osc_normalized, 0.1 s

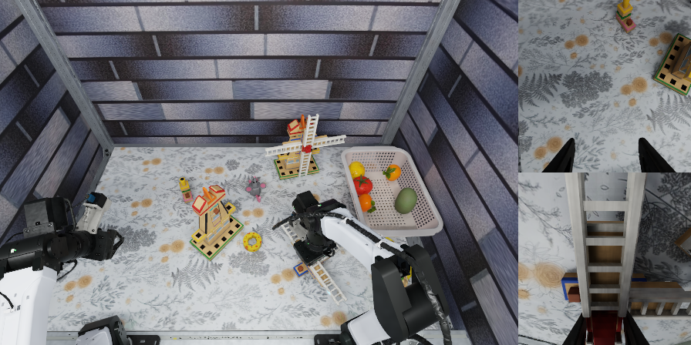R 224 -212 57, -1 0 -100, 49 -87 0, 30. L 218 322 206, 56 -11 -82, -18 -98 0, 57. Camera -120 -59 874, 64 0 -77, 0 -100 0

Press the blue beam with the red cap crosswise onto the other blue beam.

[-0.009, -0.004, -0.012, -0.002, 0.014, 0.000, 1.00, 0.000, 0.000, 0.000, 0.000, 0.000, 0.000, -0.23]
